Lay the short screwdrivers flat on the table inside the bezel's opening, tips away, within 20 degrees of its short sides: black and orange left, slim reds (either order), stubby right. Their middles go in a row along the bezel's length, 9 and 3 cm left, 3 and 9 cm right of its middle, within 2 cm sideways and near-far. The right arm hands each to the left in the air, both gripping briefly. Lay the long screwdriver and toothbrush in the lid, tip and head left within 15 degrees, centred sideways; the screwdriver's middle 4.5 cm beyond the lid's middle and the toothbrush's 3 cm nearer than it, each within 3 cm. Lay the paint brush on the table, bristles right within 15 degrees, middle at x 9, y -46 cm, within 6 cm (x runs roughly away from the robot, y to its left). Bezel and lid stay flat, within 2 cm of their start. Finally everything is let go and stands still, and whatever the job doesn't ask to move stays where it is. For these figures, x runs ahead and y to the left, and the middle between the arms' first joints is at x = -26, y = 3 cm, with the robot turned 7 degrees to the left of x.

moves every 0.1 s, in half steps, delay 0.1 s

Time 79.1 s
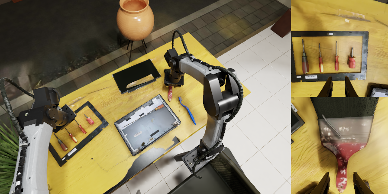C566 R537693354499600502600501491041 L412664298483595524571495570022

R503532499490502497500
R501524498492502498500
R498520499495502497500
R499524497493502496500
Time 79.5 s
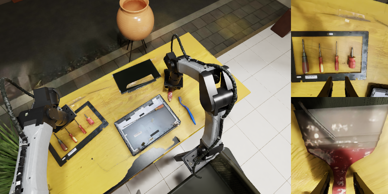C566 R538697353500600498600500490041 L412664298483595524571495570022

R501532494490502497500
R501532494493502496500
R501532494495502497500
R499522497496500498491
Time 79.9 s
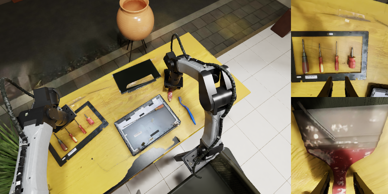C566 R538697353500600497599499490041 L412664298483595524571495570022

R497514501500500500491
R498514499498502499478
R499514497498502499483
R501514498498500499491
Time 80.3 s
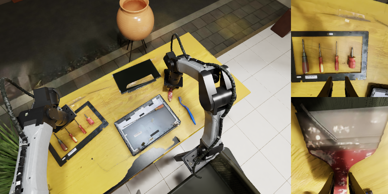C566 R537697353500600497599500490022 L412664298483595524571495570022

R499514497498500499494
R502514496498502499494
R501514498498502499494
R501496498500500500489
R501478498
R504442497503504499490
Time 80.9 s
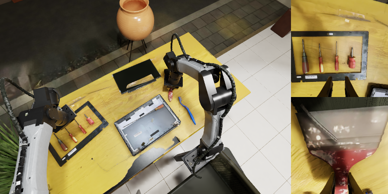C566 R537697353500600497599500490022 L412664298483595524571495570022

R506404501503506499490
R529364504504530500490
R554334508509552500490
R595356500509574500490
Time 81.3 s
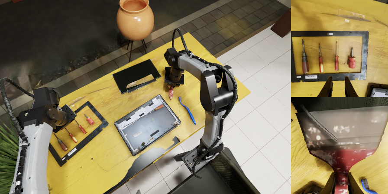C566 R540685355499600498598500481022 L412664298483595524571495570022

R621394489505584498490
R634448482501588498490
R631484483500588500490
R621520485501586498490
